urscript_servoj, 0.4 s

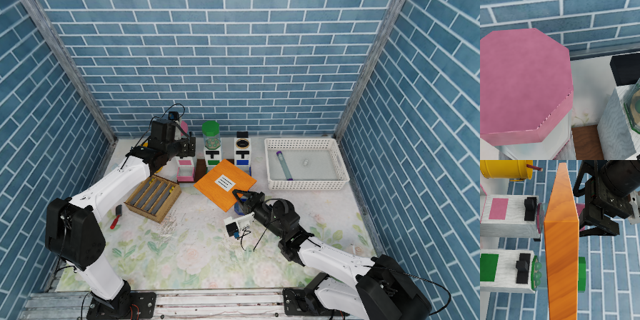R joints 37 66 22 42 -10 -92, 279 -57 220, 68 73 -3, 0 4 100, 6. L joints -22 100 86 -20 -12 -8, 493 149 238, 83 -10 -55, -13 -99 -1, 91. Camera -120 -62 867, 64 -1 -77, -1 -100 0
servoj([0.6464, 1.1437, 0.3778, 0.7376, -0.1666, -1.6076]) # right
rq_move(239) # right
servoj([-0.3785, 1.7536, 1.5082, -0.3566, -0.2098, -0.1315]) # left
rq_move(4) # left

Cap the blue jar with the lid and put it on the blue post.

servoj([0.3451, 0.8473, 0.2799, 0.5233, -0.5551, -1.5910]) # right
rq_move(255) # right
servoj([-0.4483, 1.6637, 1.3082, -0.2444, -0.1579, -0.0933]) # left
rq_move(1) # left
